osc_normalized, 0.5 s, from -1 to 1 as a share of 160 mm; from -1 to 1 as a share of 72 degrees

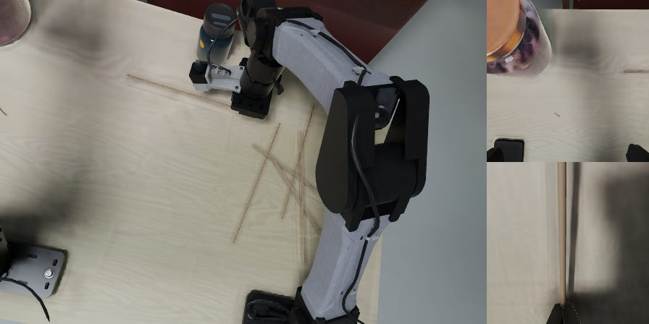R 366 -80 19, -1 0 -100, 100 -1 -1, 2. L 279 301 306, 46 1 -89, 2 -100 -1, 92. Camera -7 7 702, 36 -14 -92, 18 -96 22

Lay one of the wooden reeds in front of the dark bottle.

[0.000, -0.005, 0.004, 0.000, 0.000, 0.000, 1.00, 0.000, 0.000, 0.000, 0.000, 0.000, 0.000, -1.00]
